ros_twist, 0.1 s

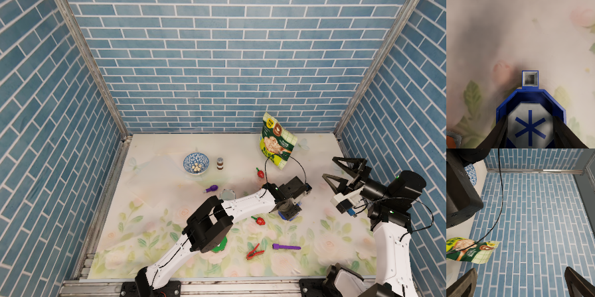R 279 -276 333, 63 78 -2, -2 3 100, 91. L 286 -216 48, 25 -46 -85, -87 -49 1, 49. Camera -112 71 916, 63 -2 -77, -2 -100 1

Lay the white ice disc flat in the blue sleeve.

right_twist: {linear: {x: 0.000, y: 0.000, z: 0.000}, angular: {x: 0.00, y: 0.00, z: 0.00}}
right_gripper: {position: 0.091}
left_twist: {linear: {x: 0.003, y: 0.001, z: -0.025}, angular: {x: 0.00, y: 0.00, z: 0.00}}
left_gripper: {position: 0.045}
